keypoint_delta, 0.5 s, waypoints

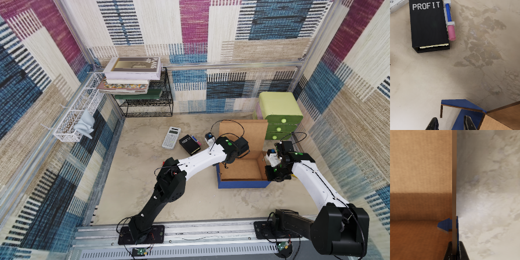R 349 792 331, -6 99 15, 100 6 2, 5. L 75 754 444, -25 80 54, 86 -7 50, 24. Camera 883, -2 78 63, 100 3 0

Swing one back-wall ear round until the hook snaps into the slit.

R504499502515501503505498504 L488481494544500505507500513
